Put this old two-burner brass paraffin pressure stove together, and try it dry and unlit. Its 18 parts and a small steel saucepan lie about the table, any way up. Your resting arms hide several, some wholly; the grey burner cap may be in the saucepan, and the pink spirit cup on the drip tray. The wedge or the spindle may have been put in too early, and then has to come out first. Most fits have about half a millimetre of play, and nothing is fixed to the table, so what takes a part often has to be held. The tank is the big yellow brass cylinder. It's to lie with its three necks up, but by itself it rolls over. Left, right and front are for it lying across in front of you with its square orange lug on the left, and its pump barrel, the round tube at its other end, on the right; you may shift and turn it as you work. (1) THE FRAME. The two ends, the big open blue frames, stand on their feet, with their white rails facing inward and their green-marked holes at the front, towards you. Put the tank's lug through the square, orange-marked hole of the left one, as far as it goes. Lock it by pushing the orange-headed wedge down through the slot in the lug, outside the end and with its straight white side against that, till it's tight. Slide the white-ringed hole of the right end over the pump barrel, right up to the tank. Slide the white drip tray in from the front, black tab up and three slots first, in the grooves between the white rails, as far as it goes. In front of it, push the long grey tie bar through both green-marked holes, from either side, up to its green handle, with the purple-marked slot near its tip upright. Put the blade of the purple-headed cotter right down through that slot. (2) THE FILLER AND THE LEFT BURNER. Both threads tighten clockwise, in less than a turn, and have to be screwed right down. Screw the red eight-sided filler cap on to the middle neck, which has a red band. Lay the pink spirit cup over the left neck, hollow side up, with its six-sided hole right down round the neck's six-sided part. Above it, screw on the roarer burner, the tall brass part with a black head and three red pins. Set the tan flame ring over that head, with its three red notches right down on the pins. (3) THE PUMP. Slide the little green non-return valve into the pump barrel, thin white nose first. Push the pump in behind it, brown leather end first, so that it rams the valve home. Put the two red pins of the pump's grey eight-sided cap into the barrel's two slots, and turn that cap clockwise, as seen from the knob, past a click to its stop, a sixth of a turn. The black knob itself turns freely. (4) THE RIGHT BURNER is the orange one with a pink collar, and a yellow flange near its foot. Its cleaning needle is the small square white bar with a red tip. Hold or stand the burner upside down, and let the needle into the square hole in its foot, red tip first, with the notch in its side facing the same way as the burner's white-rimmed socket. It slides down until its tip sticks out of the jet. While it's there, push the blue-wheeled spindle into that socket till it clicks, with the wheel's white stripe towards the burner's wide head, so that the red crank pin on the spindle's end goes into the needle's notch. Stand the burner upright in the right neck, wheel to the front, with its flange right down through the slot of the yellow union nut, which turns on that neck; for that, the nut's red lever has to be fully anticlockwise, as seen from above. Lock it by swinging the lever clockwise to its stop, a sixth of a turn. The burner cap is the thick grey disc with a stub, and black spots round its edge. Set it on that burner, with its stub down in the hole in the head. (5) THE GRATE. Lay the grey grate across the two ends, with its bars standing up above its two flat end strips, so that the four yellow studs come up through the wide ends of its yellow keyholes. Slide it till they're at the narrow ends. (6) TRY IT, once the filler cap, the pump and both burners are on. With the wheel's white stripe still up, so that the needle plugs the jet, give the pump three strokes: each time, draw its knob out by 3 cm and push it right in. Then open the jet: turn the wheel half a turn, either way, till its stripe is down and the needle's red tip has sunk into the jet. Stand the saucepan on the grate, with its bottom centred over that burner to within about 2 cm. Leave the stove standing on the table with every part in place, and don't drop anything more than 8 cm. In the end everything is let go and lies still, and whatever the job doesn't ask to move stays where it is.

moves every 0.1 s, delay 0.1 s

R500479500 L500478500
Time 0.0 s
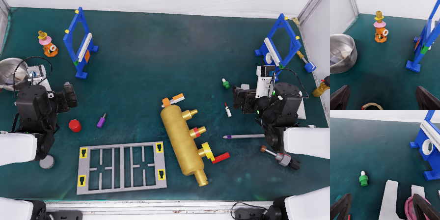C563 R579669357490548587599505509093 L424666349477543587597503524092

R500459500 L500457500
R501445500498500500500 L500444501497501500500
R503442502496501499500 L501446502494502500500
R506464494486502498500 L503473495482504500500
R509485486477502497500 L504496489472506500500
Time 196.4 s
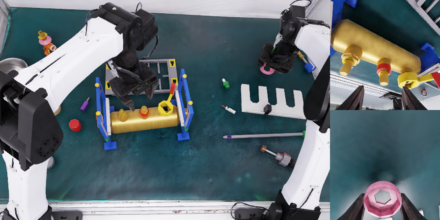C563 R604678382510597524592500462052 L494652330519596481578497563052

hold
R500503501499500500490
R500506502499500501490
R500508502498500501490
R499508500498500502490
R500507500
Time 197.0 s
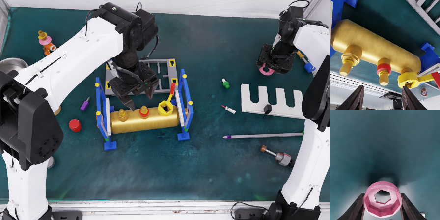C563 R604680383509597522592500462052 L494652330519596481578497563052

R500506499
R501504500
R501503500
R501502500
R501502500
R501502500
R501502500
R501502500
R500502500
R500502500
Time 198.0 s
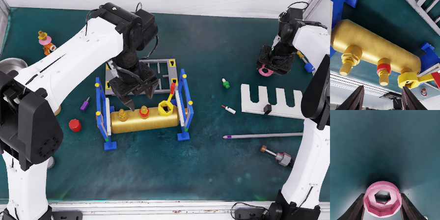C563 R604681383508597521592501462052 L494652330519596481578497563052

R499502499
R499503499
R499502498
hold
hold
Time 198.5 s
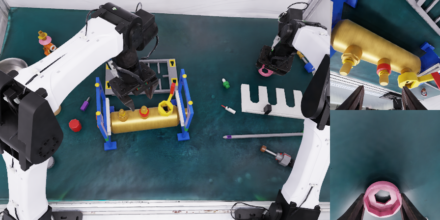C563 R604682383508597522592501461052 L494652330519596481578497563052

hold
hold
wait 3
R501499500500500500525
R501499500500500500525
R500499500500500500523
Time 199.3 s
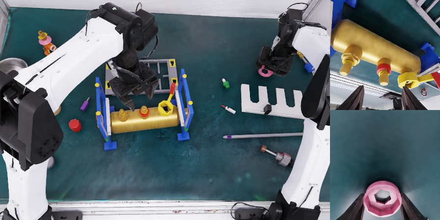C563 R604682383508597521592501461064 L494652330519596481578497563052

hold
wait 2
R500494499
R499488497
R498476494
R497464492
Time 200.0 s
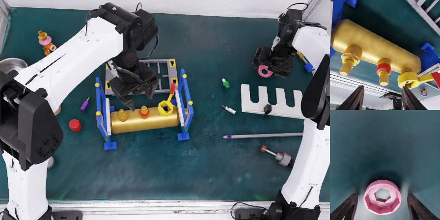C563 R604682382508598520592500461076 L494652330519596481578497563052

R499463495
R500464500504500500500
R501469503505500499500
R500476503504500499500
R500478503504500499500
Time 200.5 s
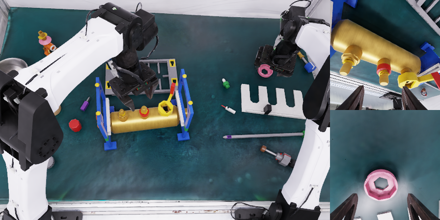C563 R603679380508598518592500462076 L494652330519596481578497563052

R501478503504500500500
R501480504504501500500
R500484504503500500500
R499493502
hold
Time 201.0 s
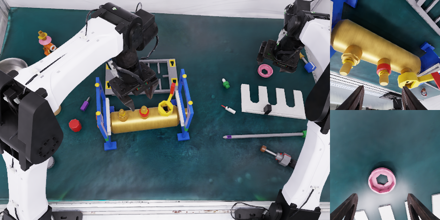C563 R604672381508597522592501462076 L494652330519596481578497563052

R500505498
R500504499
R500504499
R500504499
R500504500
R500504500
R500504500
R500504500
R500504500
R500505497507498499496
R500505495513496498500
R499502490519494497481
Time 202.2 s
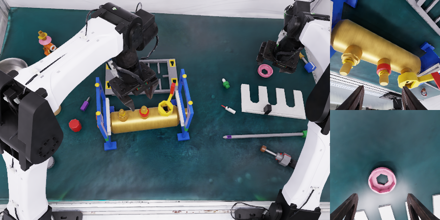C563 R603675378508597521593501462074 L494652330519596481578497563052

R500487499528493495483
R501479501533492494475
R502478499534492494484
R501480494534492493478
R500481489534492492486
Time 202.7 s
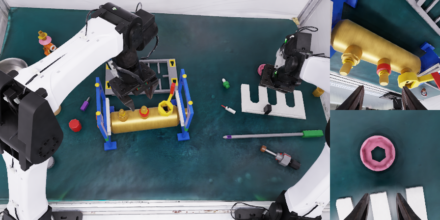C563 R601679366508591541595505470039 L494652330519596481578497563052

R498480485533492492492
R497477484532492492500
R499474494528494493500
R498474491527494492500
R497476488526495492500
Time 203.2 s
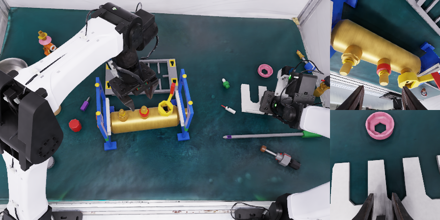C563 R600680352509577564598506480028 L494652330519596481578497563052

R496480480524495493500
R498479491519496495500
R500477496518497495500
R500478497517498495500
R498484491515498495500
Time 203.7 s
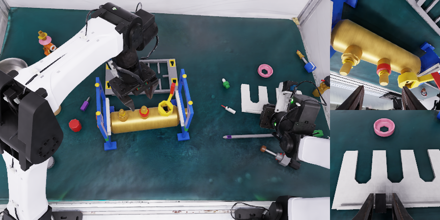C563 R598678343509564576599503485028 L494652330519596481578497563052

R498486491513498496500
R499484496512498496500
R499483498511498497500
R500484498511499497500
R500487496510499498500
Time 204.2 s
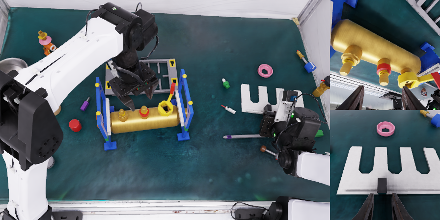C563 R597677338510557581599501487028 L494652330519596481578497563052

R499489494509499498500
R499489496508499498500
R500488500508499498500
R500488503507499498500
R500490503506499498500
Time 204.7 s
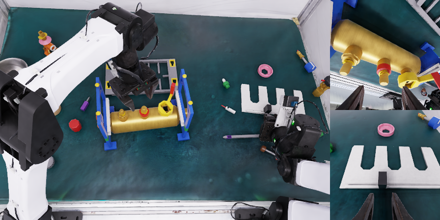C563 R597676335510554583599501488028 L494652330519596481578497563052

R500491502505499498500
R500492502505500499500
R500492502504500499500
R500494502503500500500
R501496501
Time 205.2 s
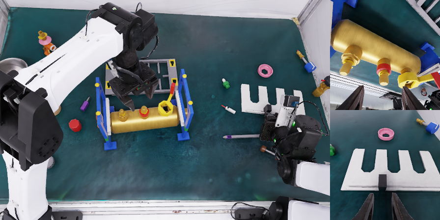C563 R597674336510551585599500488028 L494652330519596481578497563052

hold
hold
hold
R501505507
R501508512500500499500
R501509515
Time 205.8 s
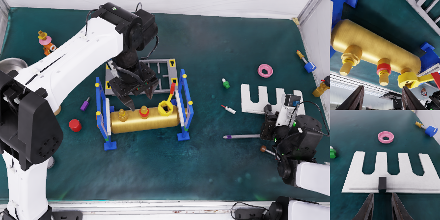C563 R597675336510550586599500489028 L494652330519596481578497563052

R502503519
R504494522505500498500
R503494520504500499500
R502497516503500499500
R502499514
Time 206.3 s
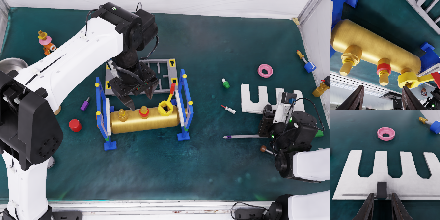C563 R598678340510551585599500489028 L494652330519596481578497563052

R502502514
R501501512
R501500511
R501499509
R501499508
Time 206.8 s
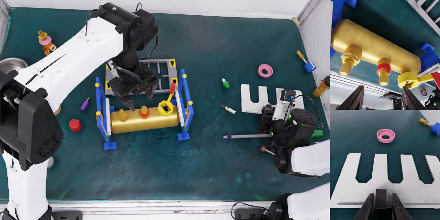C563 R598679343510550586599500489028 L494652330519596481578497563052

R500499507
R500500506
R500500506
R500501506
R500500505500500499492
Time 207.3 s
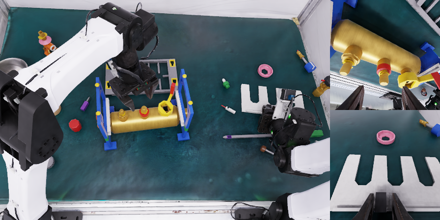C563 R598679344510550586599500489028 L494652330519596481578497563052

R499501502500500500492
hold
hold
hold
hold
